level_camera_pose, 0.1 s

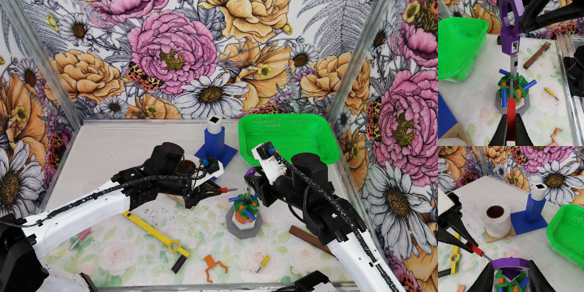R 93 582 398, -58 45 68, 76 0 65, 38. L -3 647 388, 85 51 15, 18 0 -98, 8. Camera 876, 0 76 65, 100 0 0
R523645350442545568576500565038 L499662347585551515518500402008

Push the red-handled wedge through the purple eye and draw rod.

R523646349441544568575500566000 L499662347585551515518500402000
